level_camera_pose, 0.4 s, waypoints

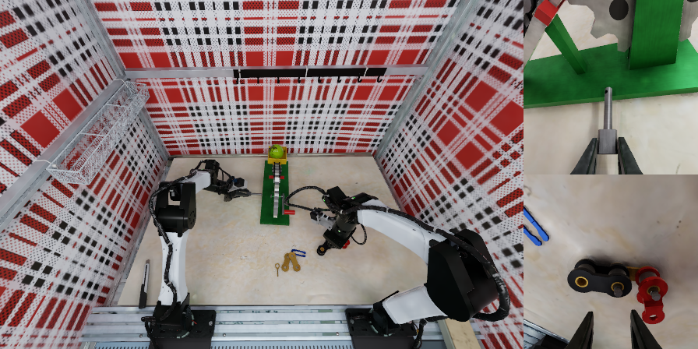R 254 733 288, -1 100 -2, 70 2 71, 32. L -79 759 524, 87 48 7, -6 25 -97, 18. Camera 806, -1 77 64, 100 1 0
R564683322499600498570502571032 L480690381587548507494525403018

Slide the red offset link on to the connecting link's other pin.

R537682307489599502597510523042 L480690381587548507494525403003
